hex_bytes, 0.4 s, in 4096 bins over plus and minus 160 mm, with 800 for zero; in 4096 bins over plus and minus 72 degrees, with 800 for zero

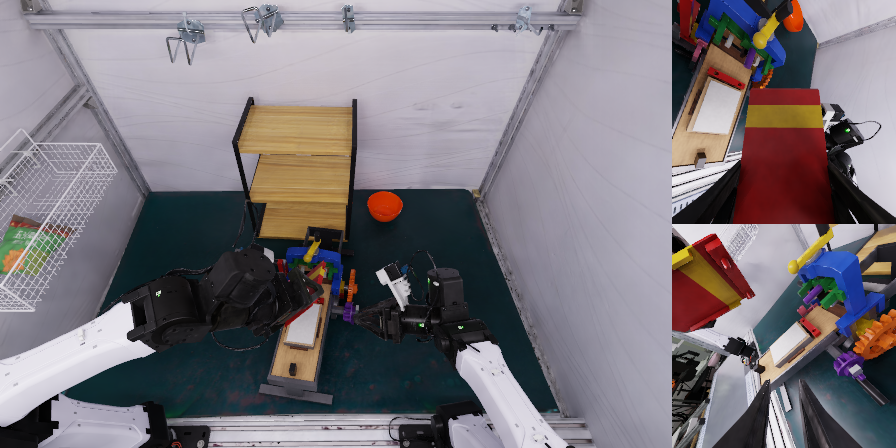R 55 686 340, -92 32 22, 38 65 66, 30. L -59 577 316, 61 66 44, 67 -73 15, 78. Camera 873, 0 75 66, 100 0 0

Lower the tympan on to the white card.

7179E5867795717B16ADA7735F8A6F98D8F0A4C996
